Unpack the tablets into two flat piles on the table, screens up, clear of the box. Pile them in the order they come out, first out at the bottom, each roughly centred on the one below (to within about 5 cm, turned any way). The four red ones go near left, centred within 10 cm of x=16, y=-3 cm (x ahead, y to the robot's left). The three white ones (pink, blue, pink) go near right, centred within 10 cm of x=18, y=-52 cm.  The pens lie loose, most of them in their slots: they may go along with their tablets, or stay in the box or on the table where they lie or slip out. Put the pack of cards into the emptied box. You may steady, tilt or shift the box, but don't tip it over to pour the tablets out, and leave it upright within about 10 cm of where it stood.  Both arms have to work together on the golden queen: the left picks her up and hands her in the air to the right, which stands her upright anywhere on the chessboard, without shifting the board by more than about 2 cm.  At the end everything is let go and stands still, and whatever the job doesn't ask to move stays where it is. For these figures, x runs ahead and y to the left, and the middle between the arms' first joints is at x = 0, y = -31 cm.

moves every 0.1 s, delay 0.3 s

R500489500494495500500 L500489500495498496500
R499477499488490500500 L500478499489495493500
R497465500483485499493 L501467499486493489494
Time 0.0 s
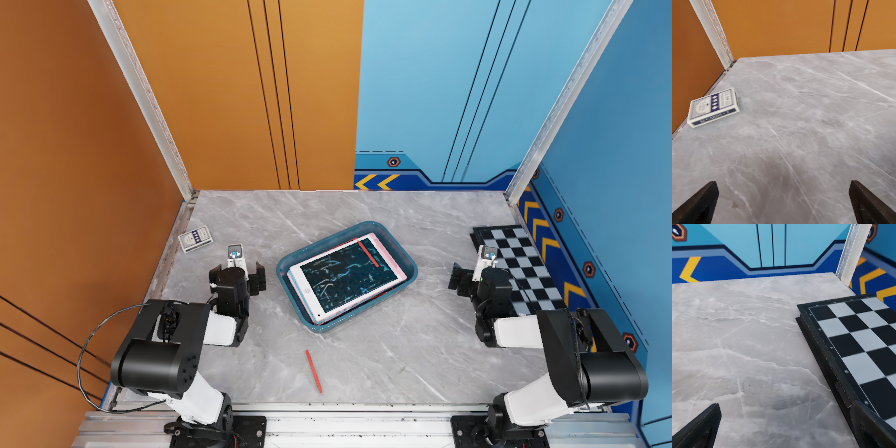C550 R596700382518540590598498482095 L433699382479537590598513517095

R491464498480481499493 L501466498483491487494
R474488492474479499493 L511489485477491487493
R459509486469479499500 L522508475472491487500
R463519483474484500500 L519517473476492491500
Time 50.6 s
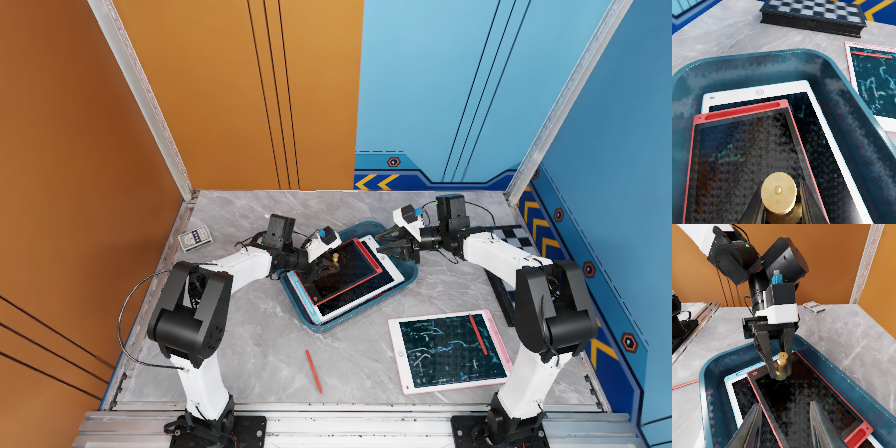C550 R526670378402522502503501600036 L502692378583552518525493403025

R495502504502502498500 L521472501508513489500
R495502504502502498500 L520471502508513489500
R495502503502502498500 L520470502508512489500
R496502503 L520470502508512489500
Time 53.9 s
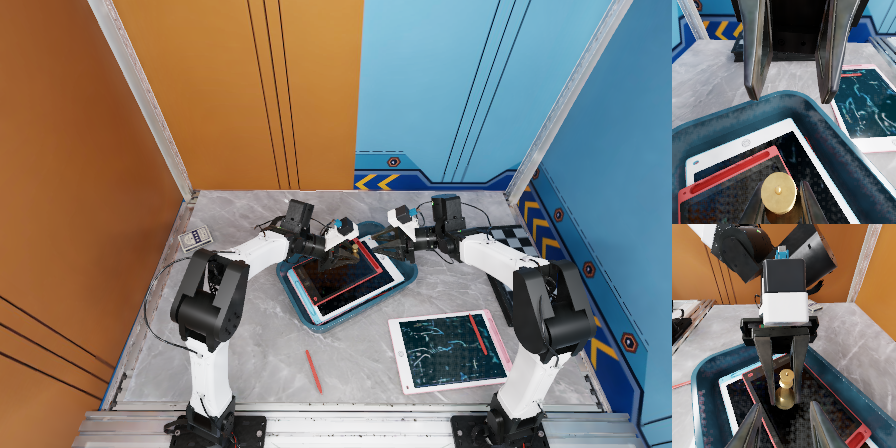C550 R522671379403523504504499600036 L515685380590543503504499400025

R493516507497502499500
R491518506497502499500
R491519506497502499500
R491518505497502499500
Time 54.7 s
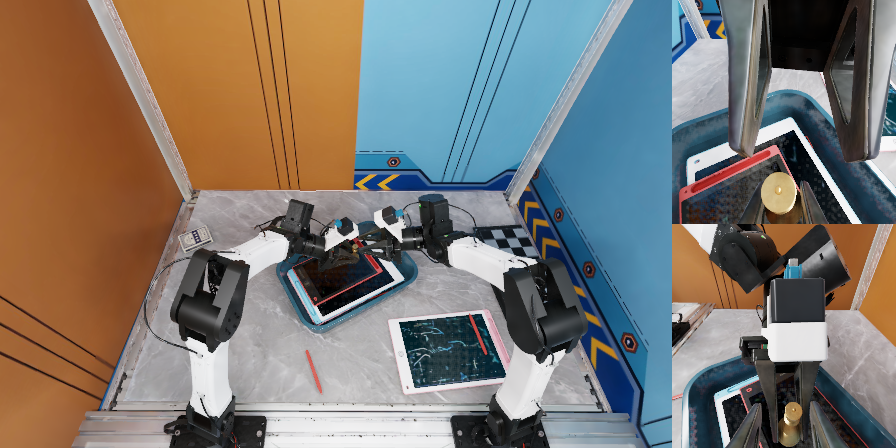C550 R515670378402522503503498600036 L515685380590543504505499400025

R499513506498502499495
R500513506498502499495
R500514505498502498494
R500514505498501498494
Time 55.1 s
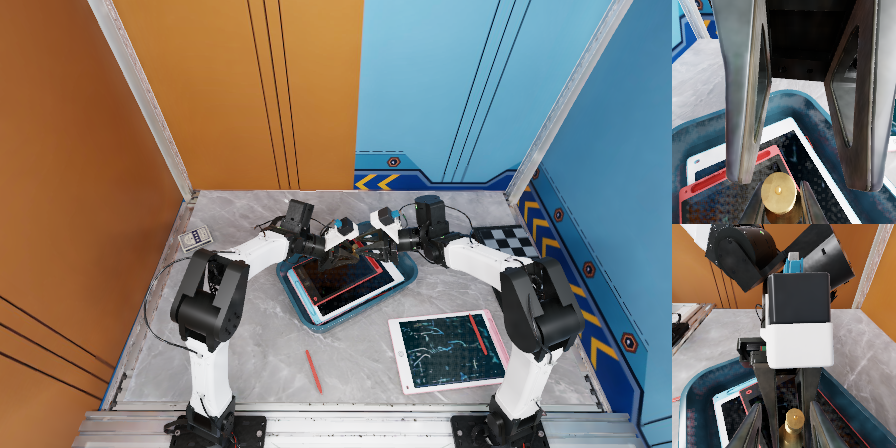C550 R513671378403522503503498600035 L515685380590543504505499400025

R500513504498501498494
R501508502499501499494
R501503501500501500494
R501500500500500500494
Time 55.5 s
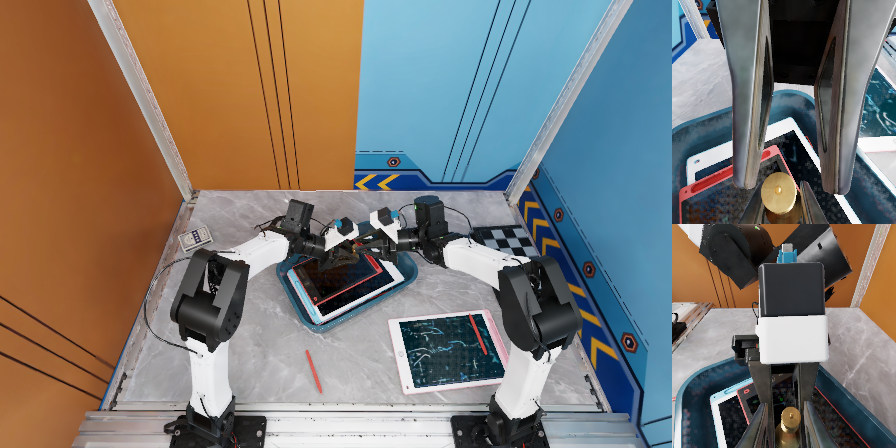C550 R513673379403523504504499600027 L515685380590543504505499400025

R501499500500500500494
R500498500500500500494
R500498500500500500494
R500498499500499500495
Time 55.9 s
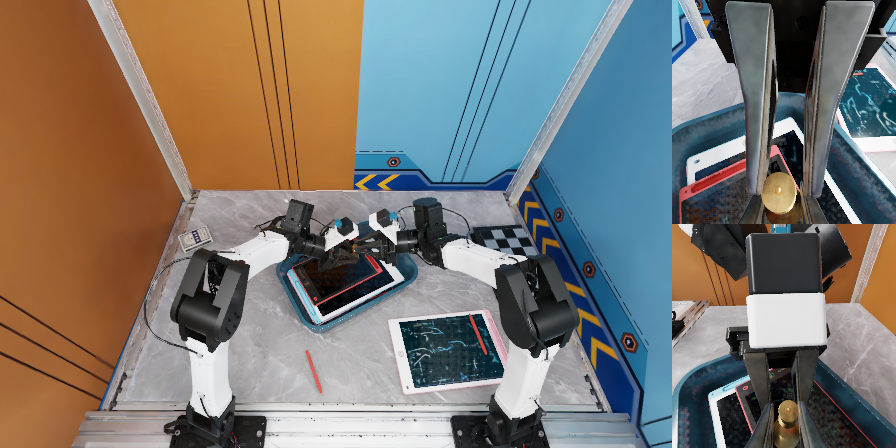C550 R513675380403524504505500600018 L515685380590543504505499400025

R500498499500499501495
R500498499500499500495
R500498499500499500495
R500498499500499500507
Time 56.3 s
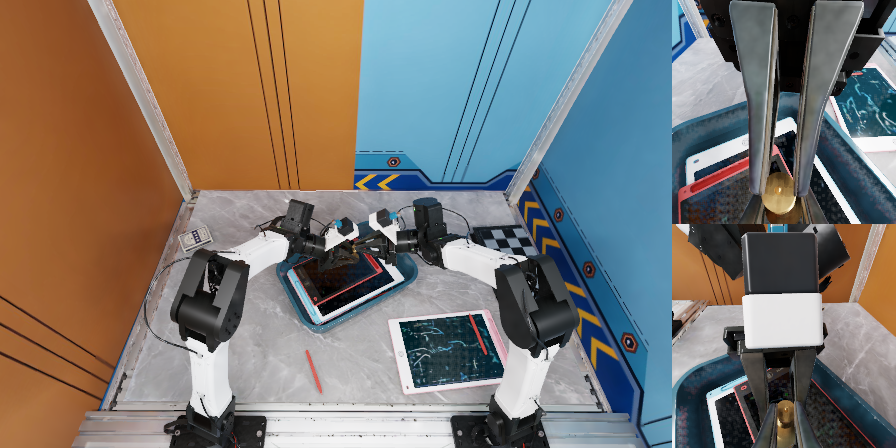C550 R513675380403524505505500600013 L515685380590543504505499400025

R500498499
R500498499
R500498499
R500498499
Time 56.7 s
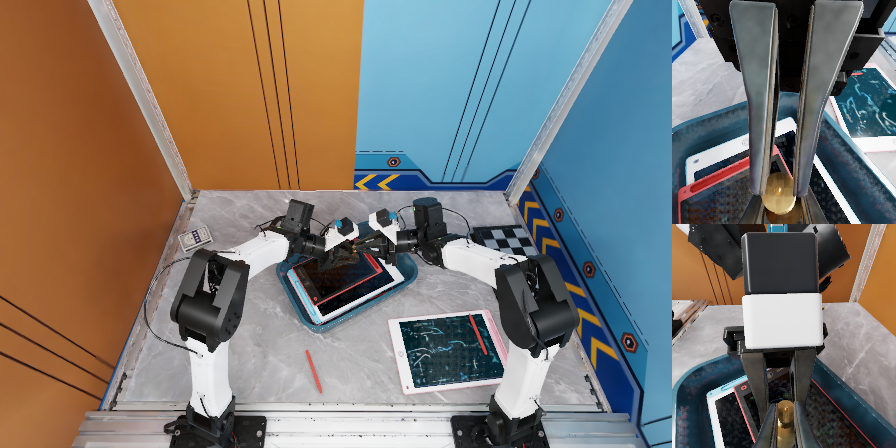C550 R513675380403524505505500600013 L515685380590543504505499400025

R500498499
hold
hold
hold
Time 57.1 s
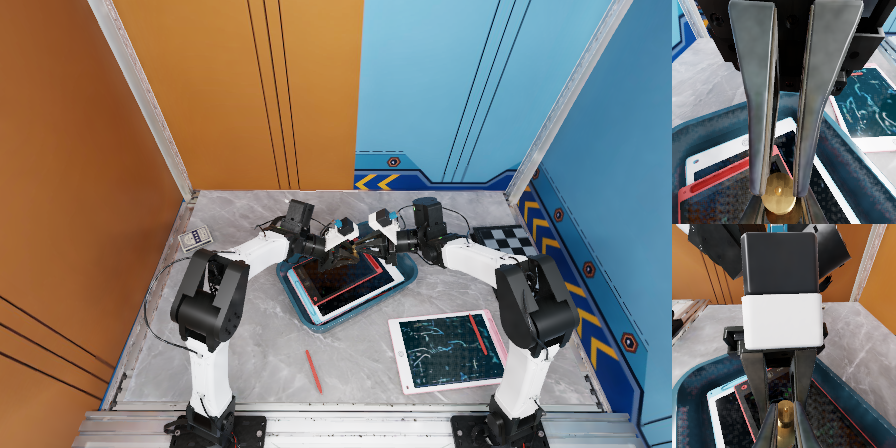C550 R513675380403524505505500600013 L515685380590543504504499400025

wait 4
L500500500500500500528
L500500500500500500528
L500501499500500500517
R500500503 L500501499
R500500504 L499502498
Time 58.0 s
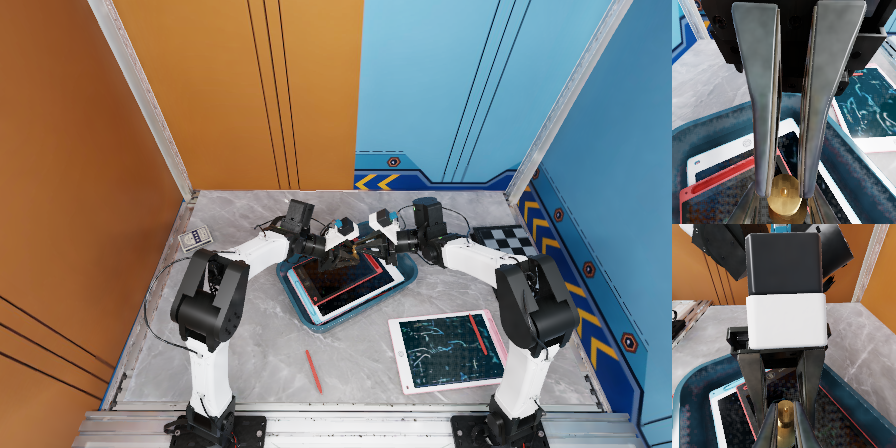C550 R513675379403524503503501600013 L515685381590543504504500400043

R500500504 L499502498
R500500504 L499502498
R500500503 L499502498
R502496503 L494499498
R504491502 L489497498
R519492503500507500500 L483492497
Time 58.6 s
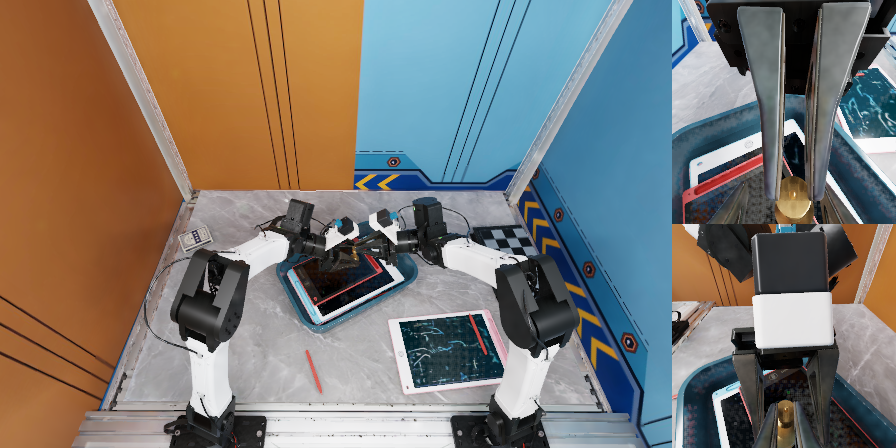C550 R513675379403523503503501600013 L515685381590543504504501400052

R534493503501512500500 L477485498
R544495503501516500500 L475479497
R548498504500518501500 L477477495499498499500
R546499505500518501500 L480478494498494499500
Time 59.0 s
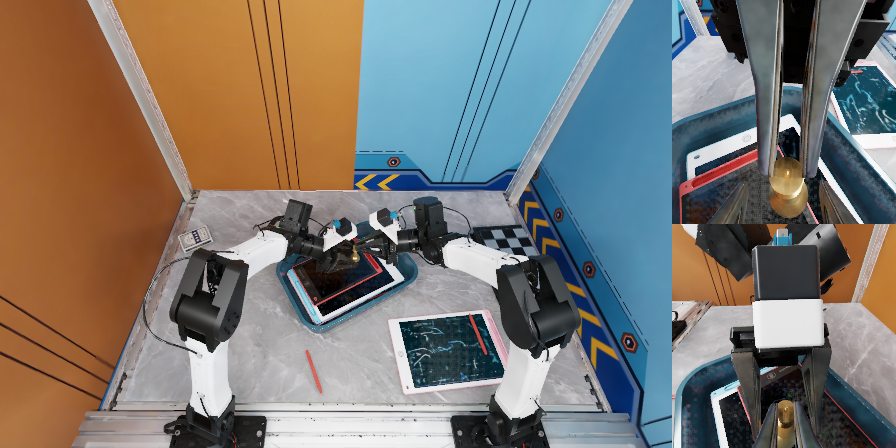C550 R515674379403524505506501600013 L512686381590544504505498400052

R544501504500517501500 L482480493496492500500
R544500504501518500500 L484487492494488501500
R545500504501518500500 L486493496492485502500
R545500503501518500500 L487498498492482502500
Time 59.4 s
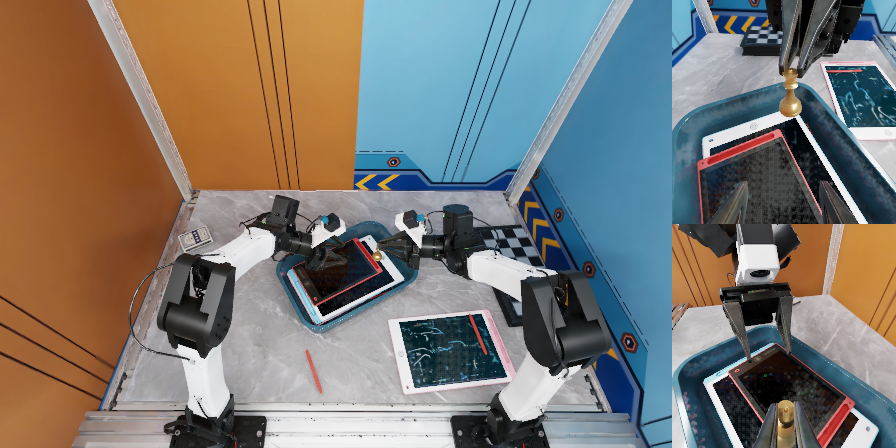C550 R532674381406524525526501597013 L505680379589545507510497401052

R545500504501518501500 L488498502492481502500
R545501504500518501500 L490498504493481502500
R545502503500518501500 L492496505494481503500
R545502503500518500500 L493497504494481503505
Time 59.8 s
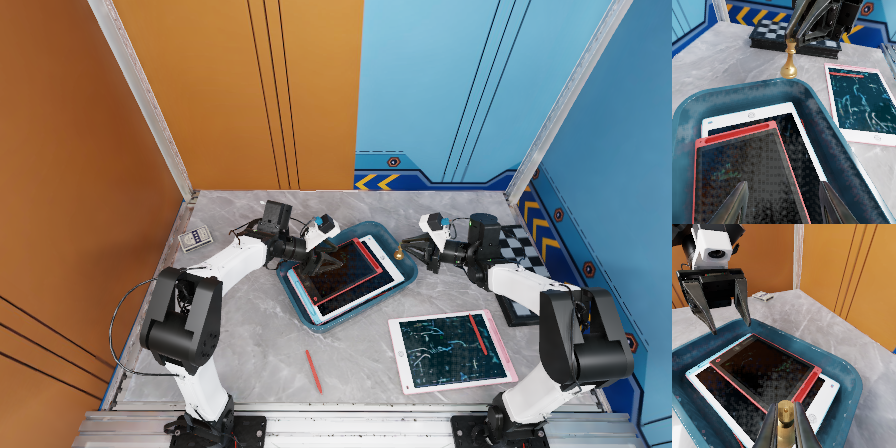C550 R544674382411524540541500591013 L502680376587548514521490403052

R546502502501518500500 L494497503494481503505
R545502502501517500500 L496498502494481502500
R546502502500518500500 L495499502494480502500
R545502502500518500500 L495499502494480502500
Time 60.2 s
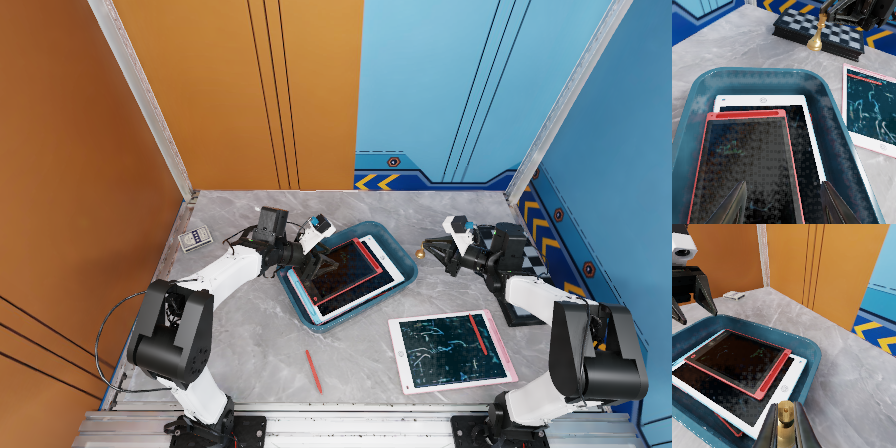C550 R561674383422524558559500580013 L498681375581553526540483410056

R545502502500518500500 L495499503495480503500
R545503502500518501500 L495498504495480503500
R546504501500518501500 L494498503495480503500
R545504501500518501500 L493499503494480502500
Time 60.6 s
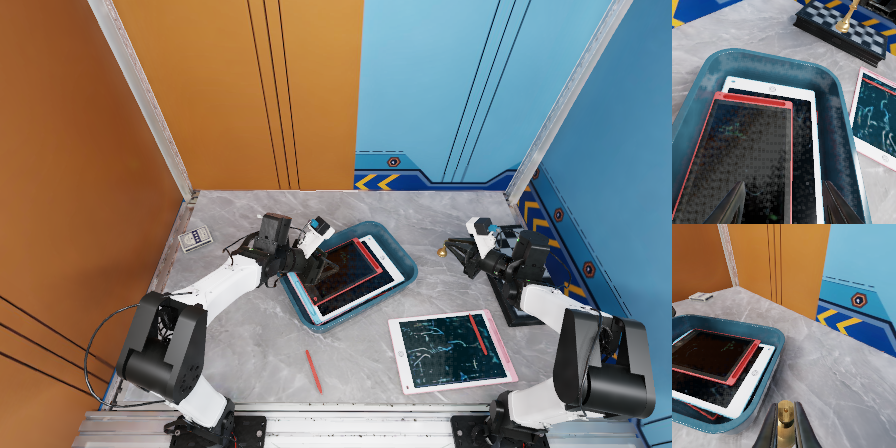C550 R574675384432524570572500570013 L498682374575558533553478418056

R546502501501518500500 L492501502494480502500
R546501501501518500500 L492502500493479503500
R546501501501518500500 L492503499493480503500
R546502501501518500500 L492502499493479503506
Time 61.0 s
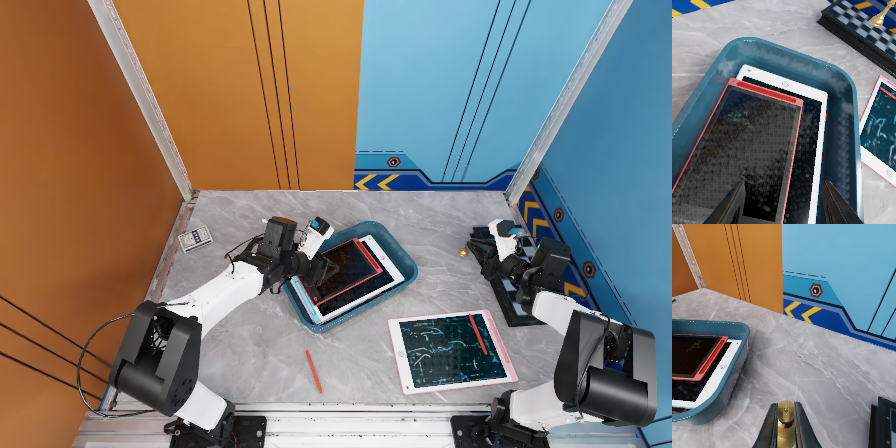C550 R590676386448524582585501553013 L497682373566562542568475431056

R546503501500518500500 L491503499493479503506
R546505501500518501500 L490504499492479503500
R547507501499519501500 L490503498492479504500
R549508503499519501500 L490502499493479504500
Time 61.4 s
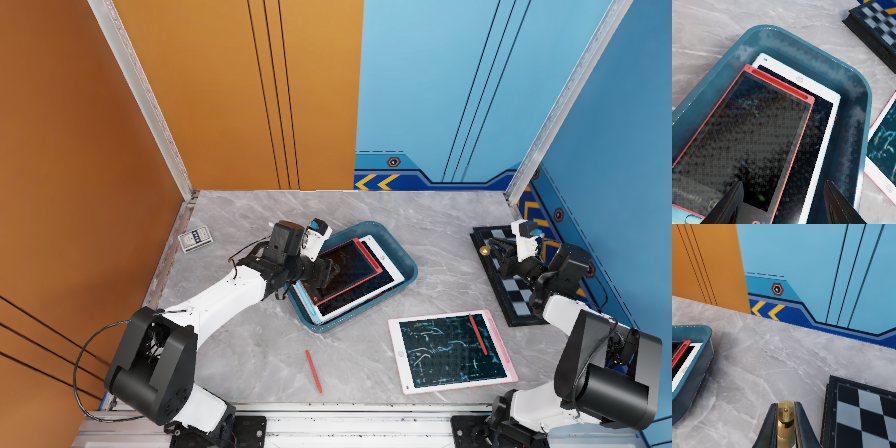C550 R603675386462523590592500539013 L496684372558567547578473443060

R549508503499519501500 L491499500494479503500
R548514504500518501500 L491495502495479503500
R546518505501517500500 L491492504496479502500
R544522506502516500500 L492492504496479502500
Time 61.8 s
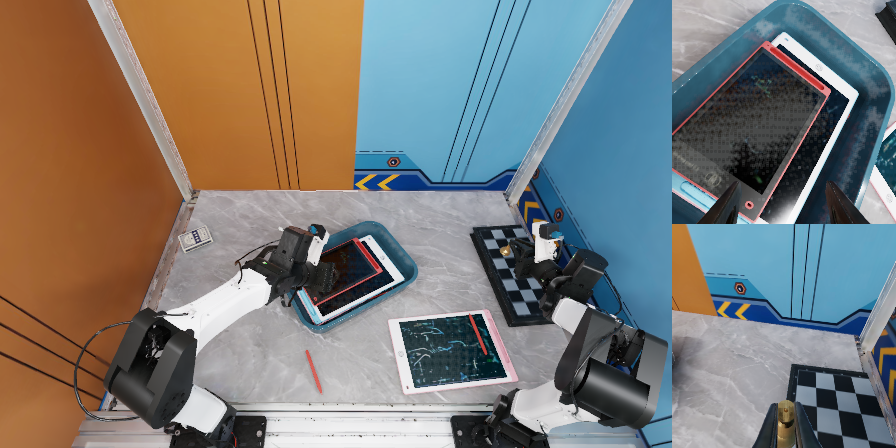C550 R619677386481524595598500520013 L495688368545575548588471462061

R532529505502512499500 L492494503495479503500
R521531503503509499500 L493496502495480503500
R512531501503506498500 L493498503496482503500
R508529499503504499500 L492501502496484504500
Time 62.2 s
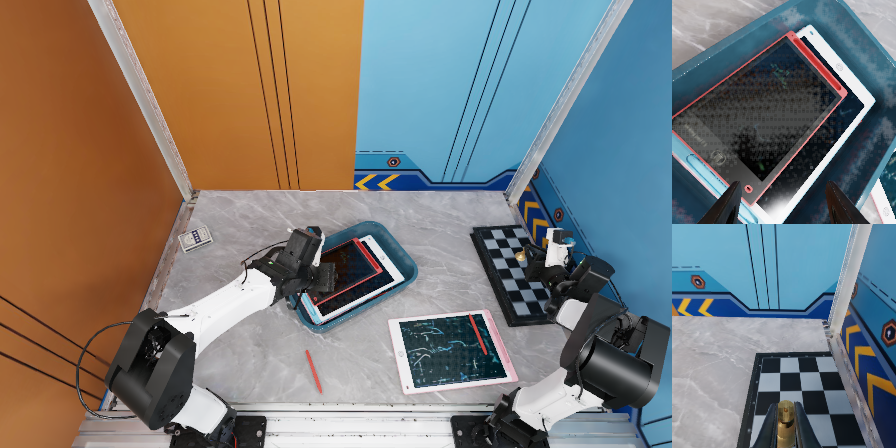C550 R631685388495526596600502505013 L493688367535579550594472479061

R506517499503503499500 L493502503497487503500
R504512499503502498500 L493501502495484504505
R502511498502502499500 L493501501494479505505
R502515497 L492503500492475506500
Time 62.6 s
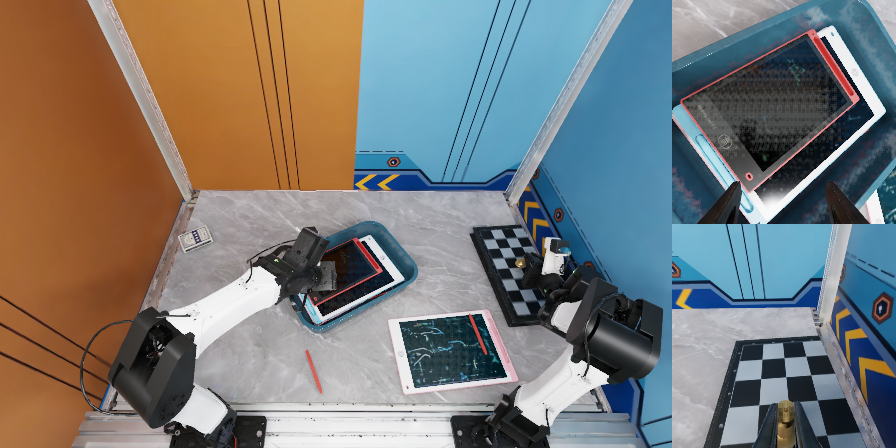C550 R634694389498526597600502501013 L492688366528582550596473491061

R502518496 L490505497490473506500
R502514496 L488505498493478506500
R501511496 L487504497493478506500
R501512495 L487504496493478506500
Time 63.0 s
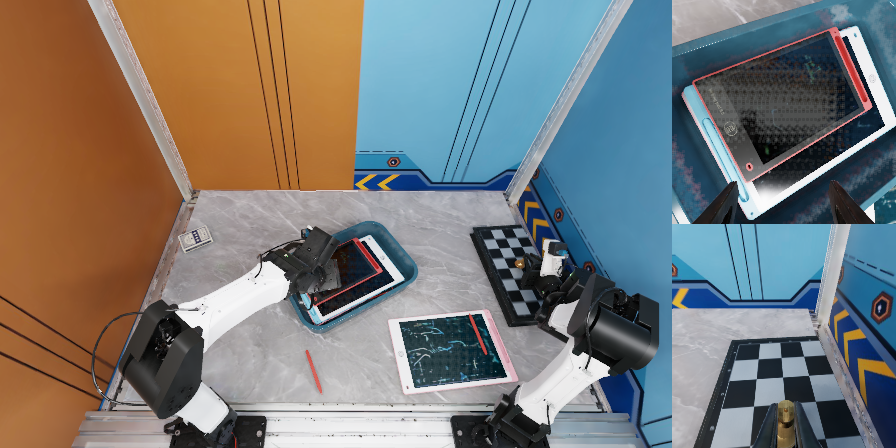C550 R634696389499524597600500501013 L492688366518586547596475509066

R501512495 L489503498494481506500
R500512495 L489504496493480507505
R500512495 L488505494492478507505
R500512495 L489503496493481507500
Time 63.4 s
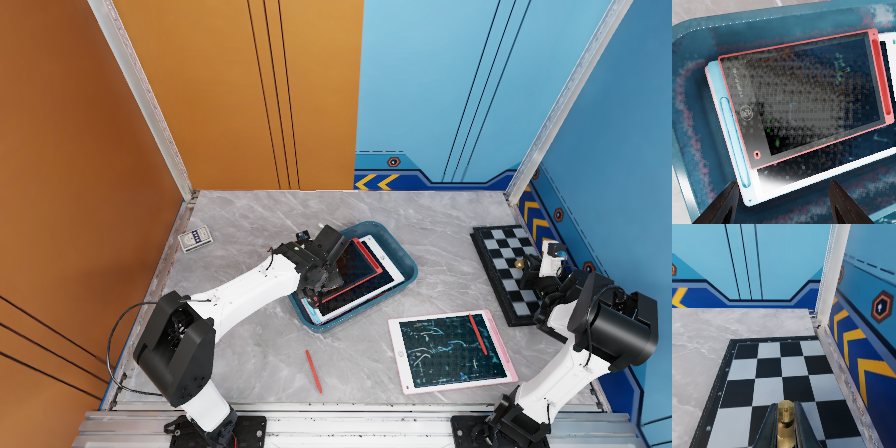C550 R635696390499522597600499501013 L491690364507591542594479529066

R500512494 L490502497496486506500
R500512495498501502500 L490501498498491506500
R499512496497501502500 L491500499500495505500
R499511497497501503500 L494499501501497505500
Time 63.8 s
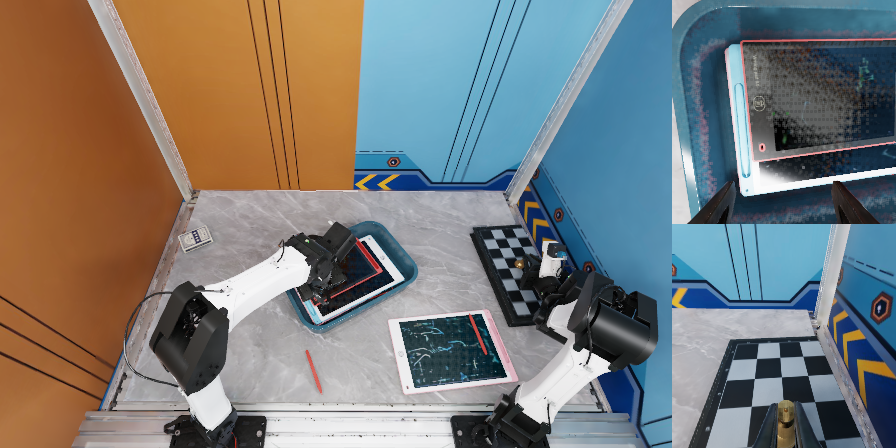C550 R634696389500522598600498501013 L490691363499594535588484545070

R499511497496500503500 L495499502501498505500
R499511497496500503500 L496499502501498504500
R499511497496500503500 L497500502501499503500
R499511497496500503500 L497500501
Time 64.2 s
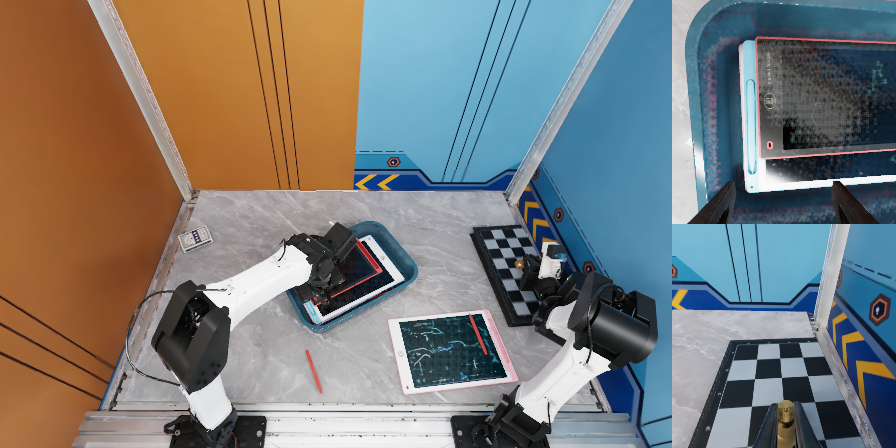C550 R634696389500520598600498501013 L488691362496594534586486549070

R499510497496500502500
R499509497497500502500
R499509497497500502500
R499509498497500502500
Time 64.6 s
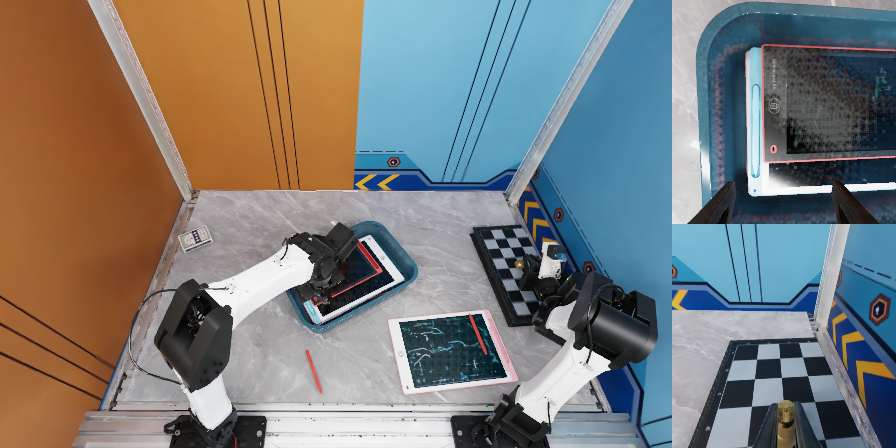C550 R634696389500520598600498500013 L487691363492593535586489550070

R499509498497500502500
R499509498497501502500
R499509498497501502500
R499509498497501502500
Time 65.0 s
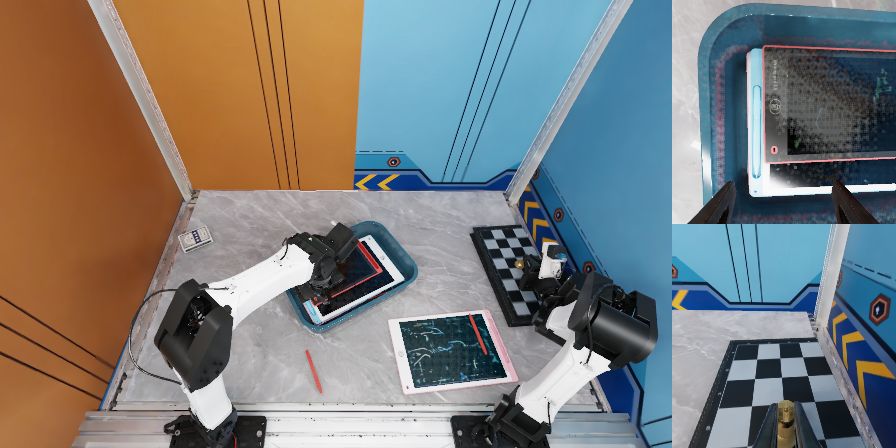C550 R634696389500520598600498501013 L487691363492593535586489550070

R499509498497500502500
R499509498497501502500
R499509498497501502500
R499508498497501502518
R499507498497501502518
R500499500499500500527
R505470509509499494516
R505466505509499494509
R505464501509500494500
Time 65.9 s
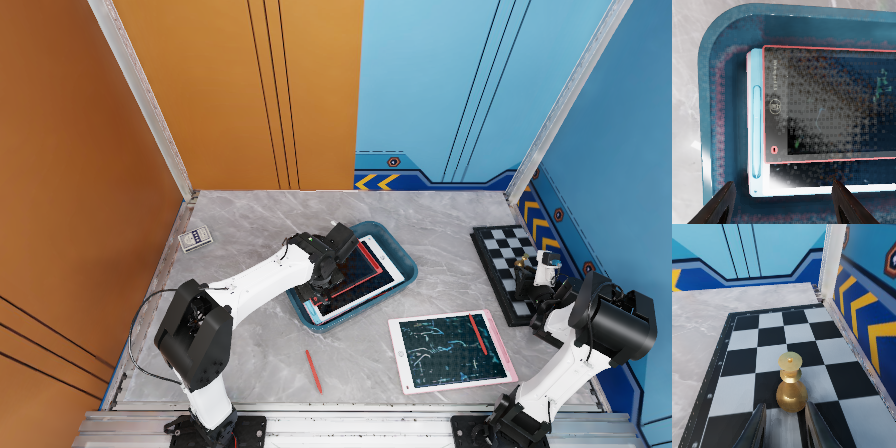C550 R633706386499531595600506499037 L487691363492593535586489550070

R506457494509500494500
R504450489510500493500
R503443487511499492500
R502435489514497490500
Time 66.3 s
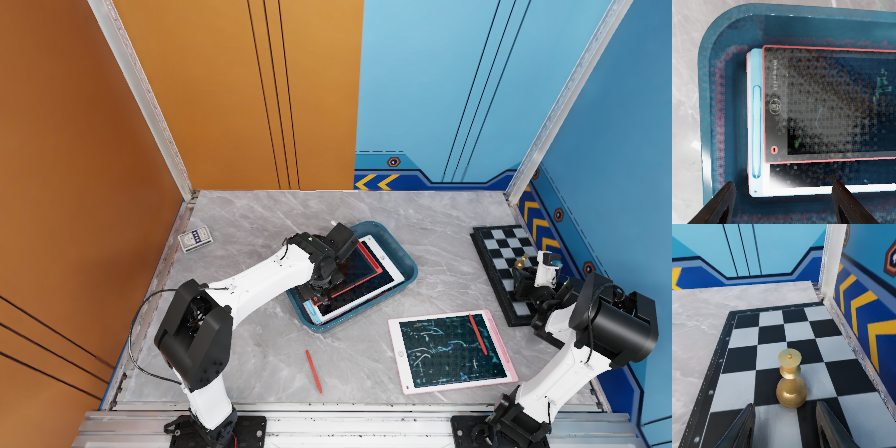C550 R633706384499533595600506499046 L487691363492593535586489550070

R502431491516495489500
R501432491515495488500
R499441498515494488500
R498448505514494488500
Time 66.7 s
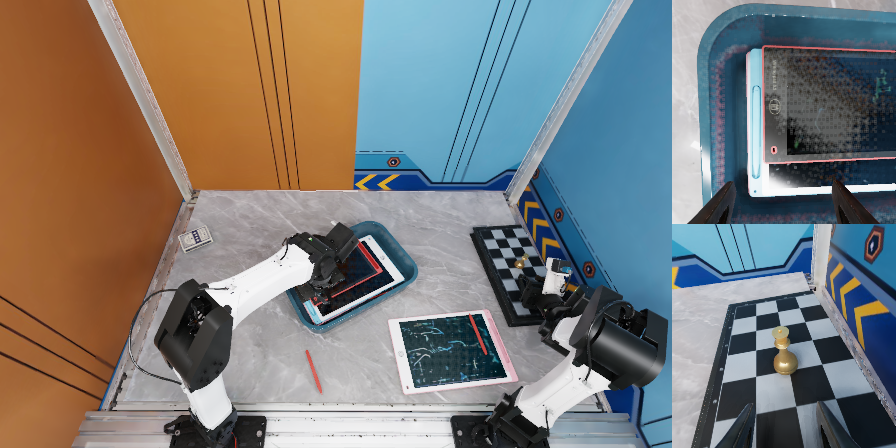C550 R634702376502536593599510494046 L487691363492593535586489550070

R499455509514494488500
R500456511514495487500
R502453512515495486500
R502452512516495485500
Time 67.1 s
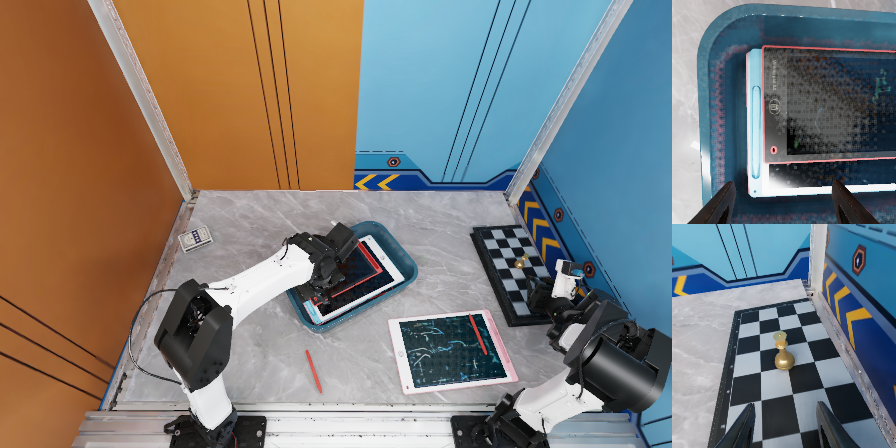C550 R634698372501536593599512494046 L487691363492593535586489550070

R503454512515496486500
R504461511513497488500
R505470510511499490500
R504479508508499493500
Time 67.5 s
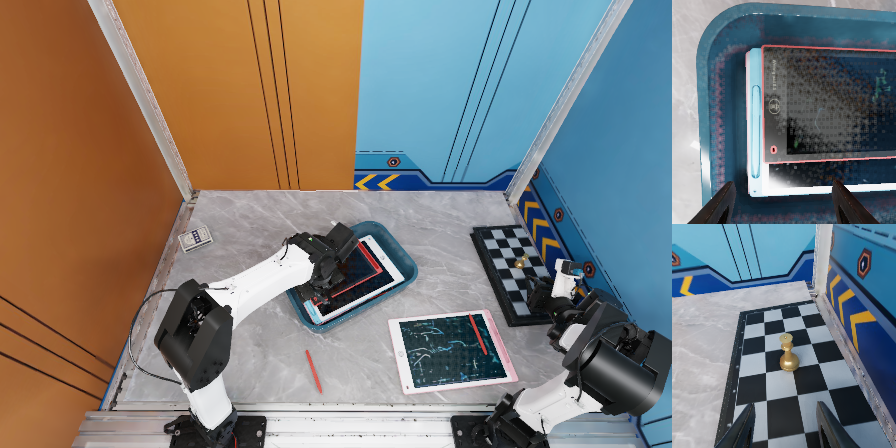C550 R633695372500534594599510497046 L487691363492593535586489550070

R503487505505500495500
R502492503503500497500
R501497502
hold
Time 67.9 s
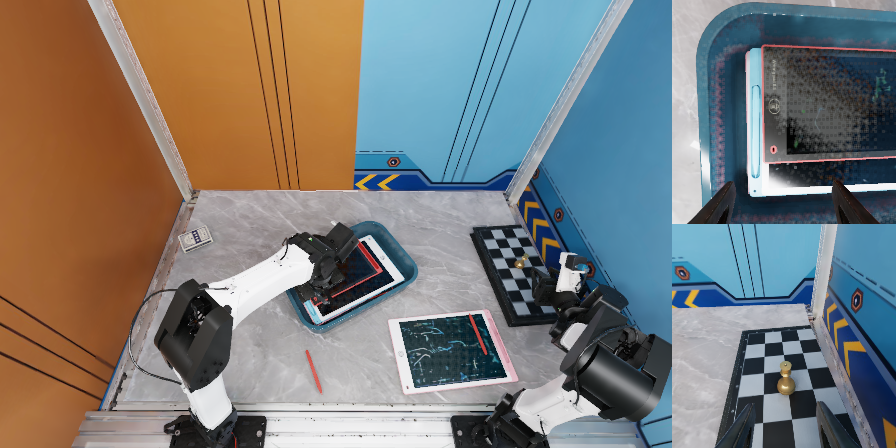C550 R634687374500525597600502499046 L487691363492594535586489550070

hold
R500503500
R501503499
R501503499
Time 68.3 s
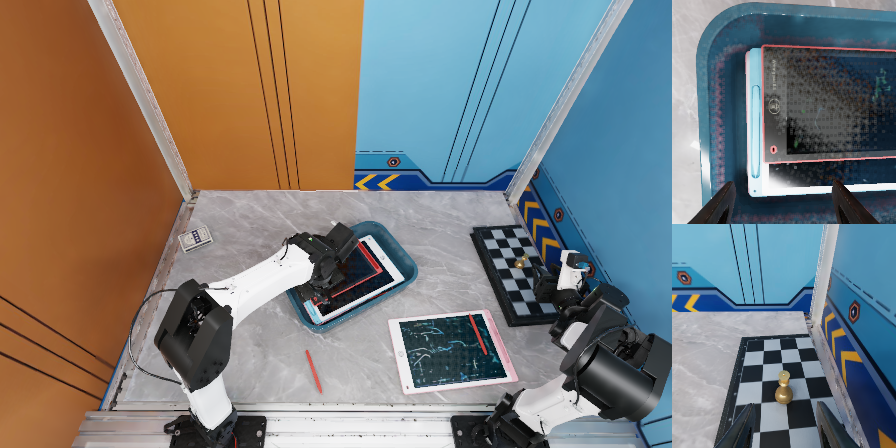C550 R635686375500523597600500500046 L487691363492594535586489550070

R501503499
R501503499
R501503499
R501503499
R486504501495499500500
R471504504491496500500
R458503505488494499500
R470503502490496499500
R472507501488498499506
R470510501486498499506
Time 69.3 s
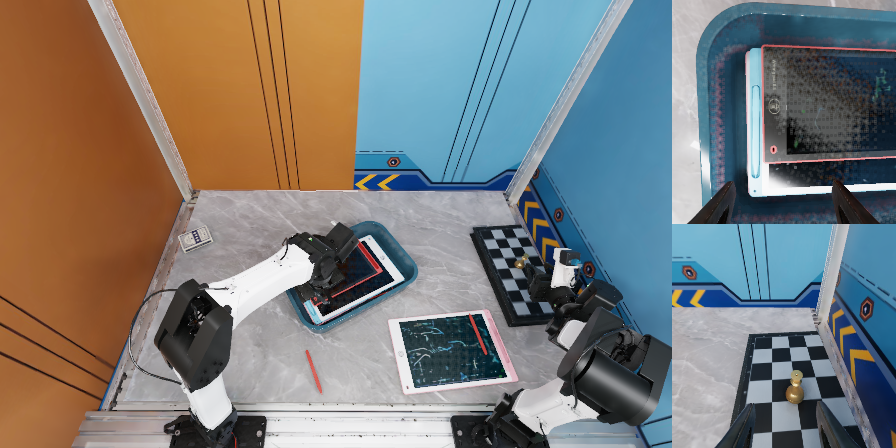C550 R627686376496528596600499505046 L487691363492594535586489550070

R460508503485496498500
R473504501489497498500
R475505500489498498500
R472508500487498498500
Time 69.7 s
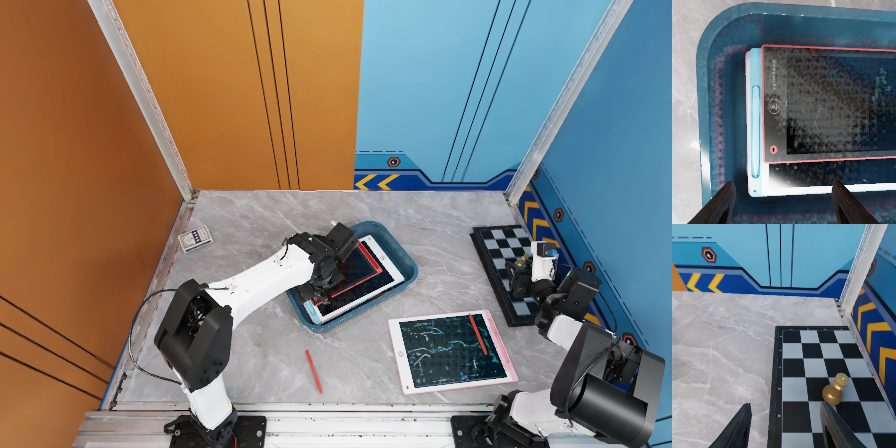C550 R617687378491537592599499510051 L487691363492594535586489550070

R460505503486496498500
R473502502490498498500
R476503500489499498506
R473505500487499498506
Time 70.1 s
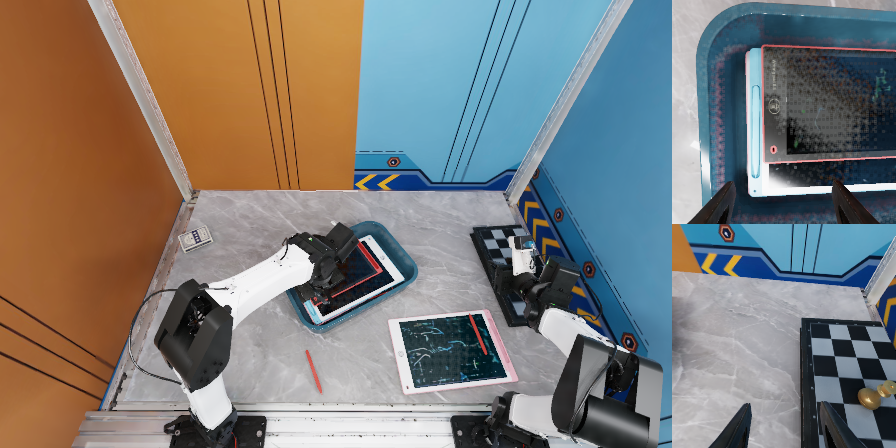C550 R603688380485549586598498518051 L487691363492594535586489550070

R461503502486496498500
R473502501489498499500
R476507500487500499500
R473513499485500499500
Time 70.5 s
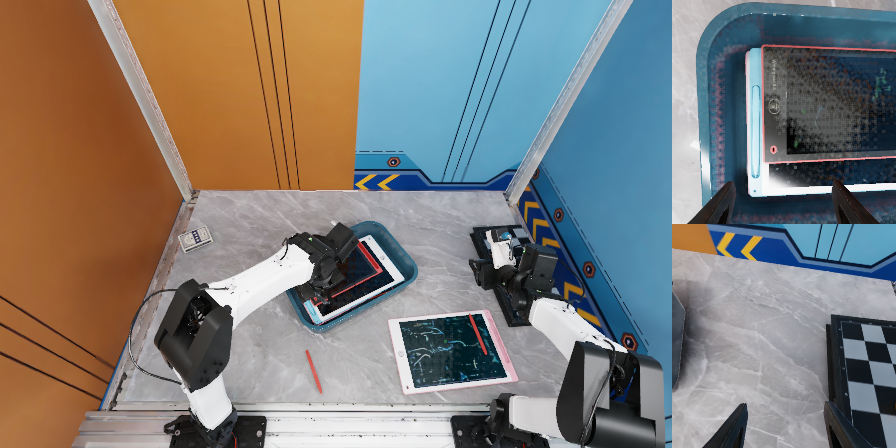C550 R594688381483556581597497523057 L487691363492594535586489550070

R461512501483497499500
R473509500487498499500
R476509500487499499506
R473510499486499499506
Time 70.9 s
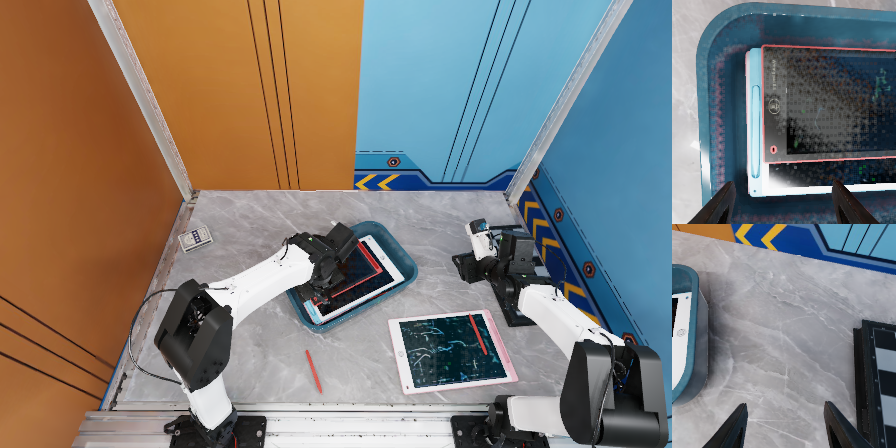C550 R581687383479566572595497530057 L487691363492594535586489550070

R462509501484497498500
R472508500488498499500
R474509499487499498500
R473510498485499498500
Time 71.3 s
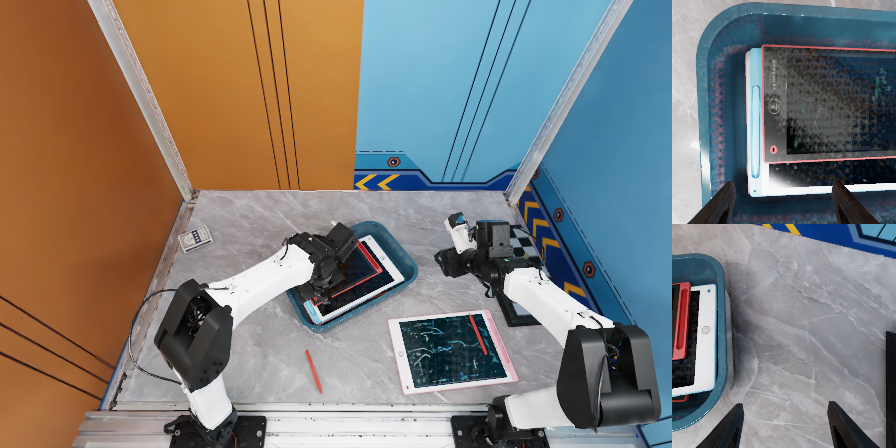C550 R570687384476573564593499536062 L487691363492594535586489550070

R462509501484497497500
R472508498487498498500
R474510495486498498505
R473511495485498497505
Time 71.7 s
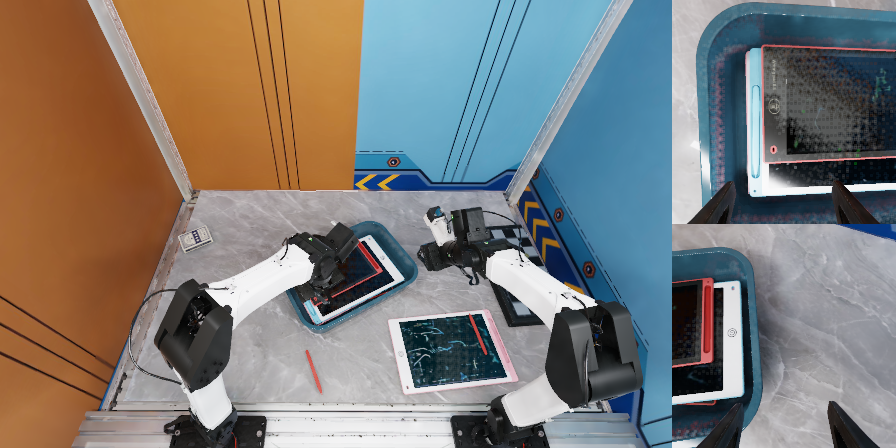C550 R561688386475579556592501540062 L488691363492594535586489550070

R466510499484497497500
R472510497486497497500
R480511494487498497500
R485511492488499497500
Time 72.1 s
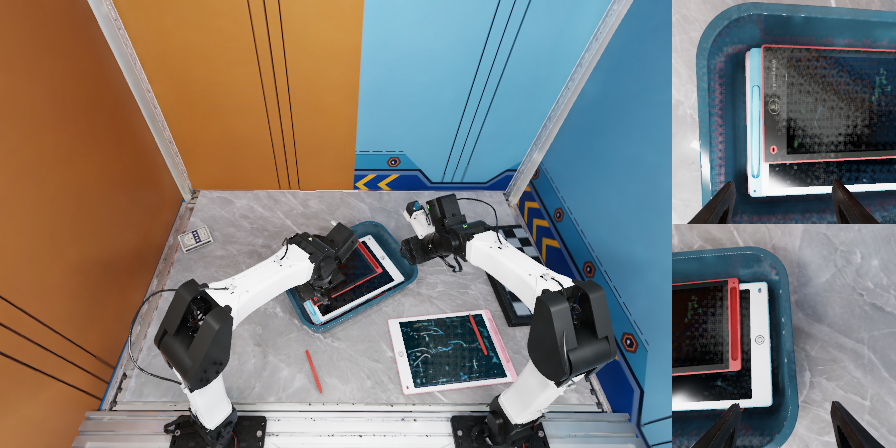C550 R549687388473584546590504544067 L488691363492594535586489550070

R484510494488499498500
R484510494489499498500
R487510494490499498500
R490510493491499498500
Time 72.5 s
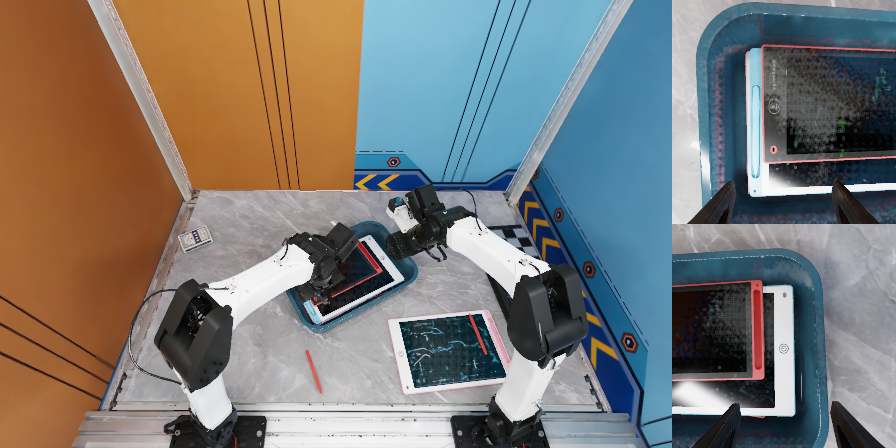C550 R541688389473589538588506548067 L488691363492594535586489550070

R491509493492499499500
R492509494492499499500
R491508494492499499500
R490508495492499499500
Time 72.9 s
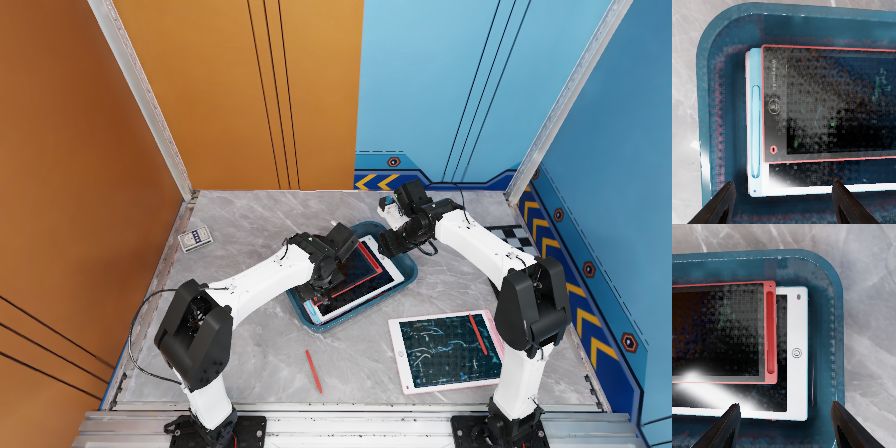C550 R537688389474591533587507549067 L488691363492594535586489550070

R492509493493500500500
R496509492494500500500
R499509492495500500500
R499509493495500500500
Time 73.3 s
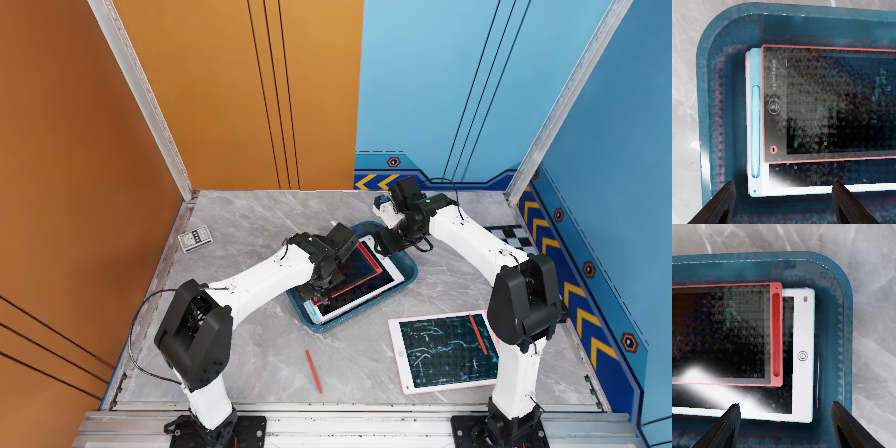C550 R534688390474592530586508550067 L488691363492594535586489550070

R499509494495500500500
R499509494495500500500
R499508495496500500500
R499506496497500500500
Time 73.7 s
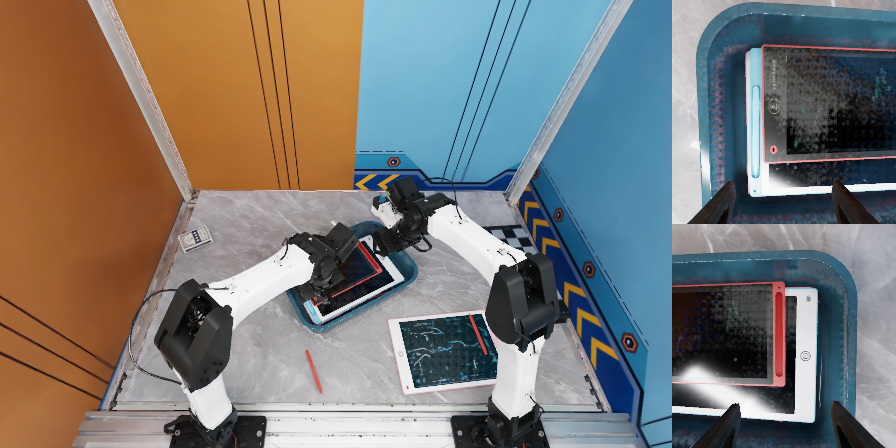C550 R534688389474592529586509550067 L488691363492594535586489550070

R499503498
R499502499
hold
hold
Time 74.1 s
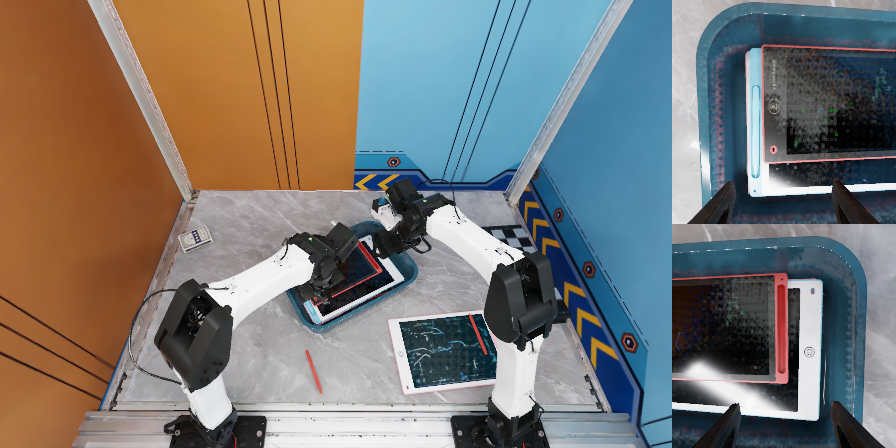C550 R533690388474593526586510549067 L488691363492594535586489550070

hold
hold
R490504510498500503500 L493504511502500496500
R479509520496500507500 L485508523504500493500
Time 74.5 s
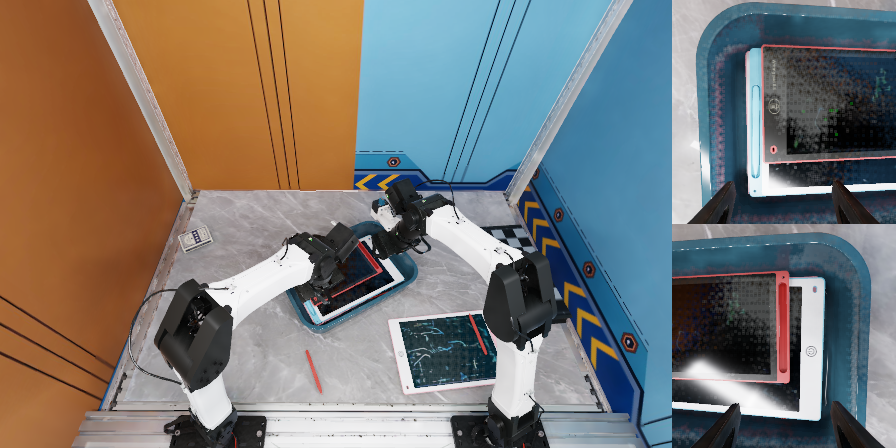C550 R533690388474593525586511549067 L488691363492594535586489550070

R480508520496500507500 L485509521504500493500
R478512518495500509500 L483510526505500492500
R477512518495500510500 L487508529508502489500
R480506516497500508500 L492505524507502490500
R486518509498500506500 L496514518506501492500
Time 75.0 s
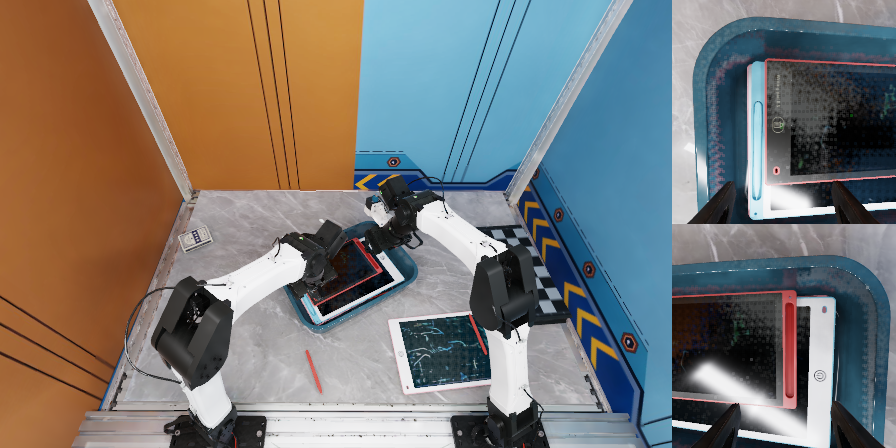C550 R528694393470593522586516549067 L483695367495594535585486551070

R490527500498500504500 L505521513506502494500
R492523499500500503500 L506520508505502496500
R494523500 L505521506503501497500
R494520503 L505519506503501497500
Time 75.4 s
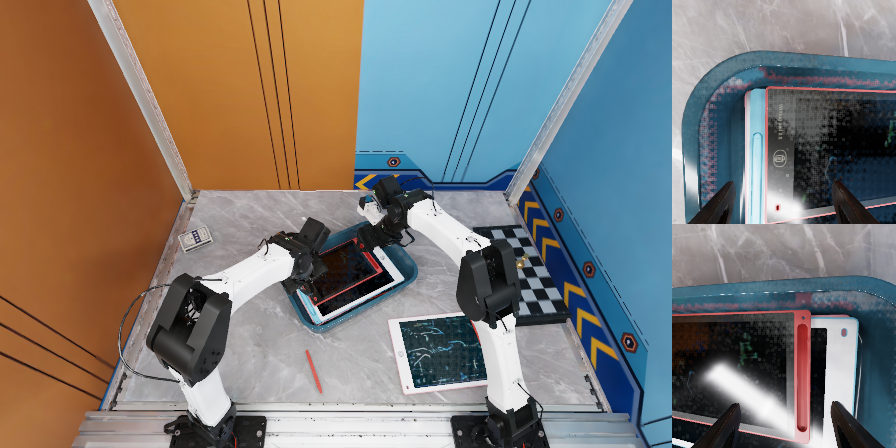C550 R522700397463591518584524548067 L480701373502592539583477550070

R496517504 L504518505
R497516503 L502517503
R497514503 L503513504
R497512504500500501500 L501513502499500500500
